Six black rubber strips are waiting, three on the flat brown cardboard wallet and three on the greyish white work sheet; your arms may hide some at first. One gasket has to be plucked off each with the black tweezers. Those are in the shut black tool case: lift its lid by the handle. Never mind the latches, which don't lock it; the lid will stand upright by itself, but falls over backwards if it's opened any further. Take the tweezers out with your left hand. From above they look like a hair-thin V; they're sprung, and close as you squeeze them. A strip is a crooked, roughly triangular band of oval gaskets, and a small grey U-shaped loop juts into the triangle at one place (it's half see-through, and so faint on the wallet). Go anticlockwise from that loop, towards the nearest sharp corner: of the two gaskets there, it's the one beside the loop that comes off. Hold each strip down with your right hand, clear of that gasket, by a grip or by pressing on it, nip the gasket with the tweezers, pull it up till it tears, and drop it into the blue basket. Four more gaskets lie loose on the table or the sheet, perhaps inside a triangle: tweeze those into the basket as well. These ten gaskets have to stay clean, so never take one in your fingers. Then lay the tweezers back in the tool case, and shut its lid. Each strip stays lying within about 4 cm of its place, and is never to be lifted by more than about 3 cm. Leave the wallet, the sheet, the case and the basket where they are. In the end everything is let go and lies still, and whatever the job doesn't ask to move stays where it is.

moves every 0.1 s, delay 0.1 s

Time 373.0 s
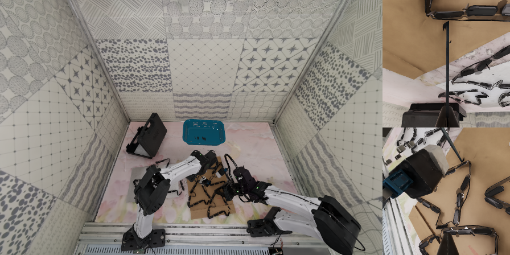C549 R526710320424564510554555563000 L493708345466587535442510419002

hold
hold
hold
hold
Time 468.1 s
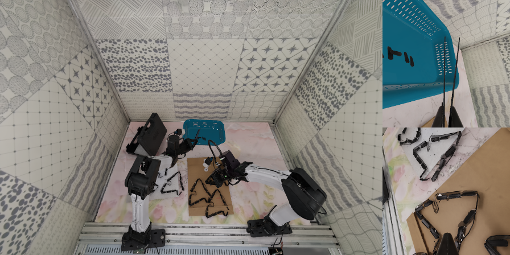C549 R514709332427569494544554572000 L505697393572535559554418483008

R500499501 L493483503516496539500
R500498501 L492480501516497539500
R499498500 L490475498516498539500
R499497500501499501500 L488470496516499539500
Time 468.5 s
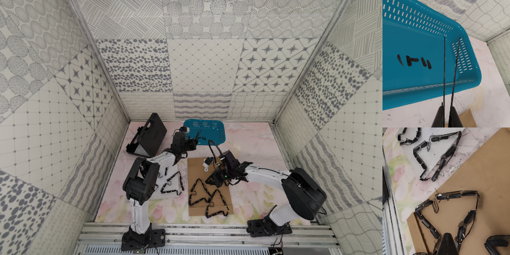C549 R514709332427568494544554572000 L505696393557551564579445474008

R498497500 L484462492516500539500
R498498500 L481455488517500539500
R496499499 L477442480518500537500
R495501499 L474432474519500536500
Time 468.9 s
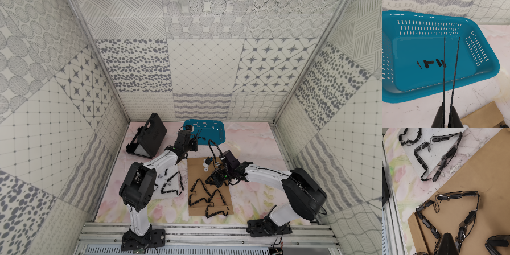C549 R514709332427568494544554572000 L503689388538560570592480467008

R493502500500499499500 L472425463518498524500
R492504500 L470422455517495513500
R491503506501501499500 L475448444506491498500
R490501512502504499500 L481478437496489487500
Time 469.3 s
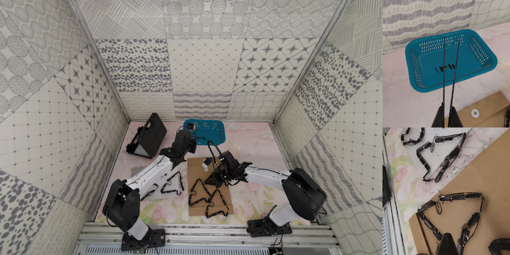C549 R513709331427568493543554573000 L497667374529552580594500466008

R490496519504506500500 L490517435483487486500
R490491524505507501500 L494542436474485488500
R490489526506507501500 L494551437471485496500
R491489525506507501500 L490554435471485502500
